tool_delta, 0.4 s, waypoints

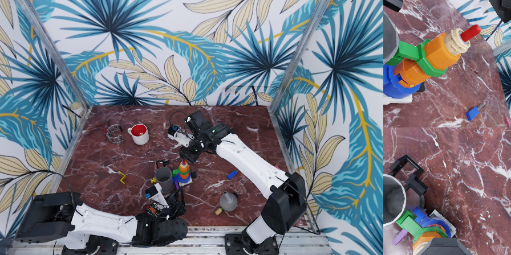R -19 670 403, -44 86 26, 49 -1 87, 42. L -41 741 270, 29 28 92, 65 -76 3, 23. Camera 883, 1 78 62, 100 -1 0

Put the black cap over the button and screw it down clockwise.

R488484503505500495486 L489513502494508491501
